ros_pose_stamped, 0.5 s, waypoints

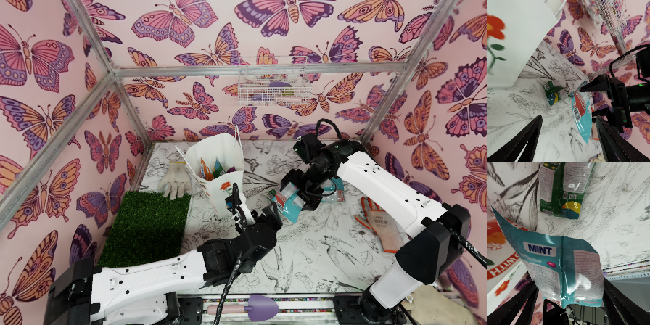R 288 -88 194, 0 33 -94, -67 -70 -25, 84. L 231 12 228, 87 -36 -35, 0 -70 72, 75. Camera -52 69 798, 64 0 -77, -1 -100 -1
right_pose: {position: {x: 0.2877, y: -0.0885, z: 0.1940}, orientation: {x: -0.921, y: 0.351, z: 0.058, w: 0.157}}
right_gripper: {position: 0.0836}
left_pose: {position: {x: 0.2312, y: 0.0124, z: 0.2278}, orientation: {x: 0.798, y: 0.195, z: 0.461, w: 0.335}}
left_gripper: {position: 0.0753}

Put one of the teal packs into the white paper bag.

right_pose: {position: {x: 0.3073, y: -0.0504, z: 0.2031}, orientation: {x: -0.886, y: 0.379, z: 0.107, w: 0.246}}
right_gripper: {position: 0.0786}
left_pose: {position: {x: 0.2368, y: 0.0122, z: 0.2462}, orientation: {x: 0.760, y: 0.235, z: 0.480, w: 0.370}}
left_gripper: {position: 0.0750}
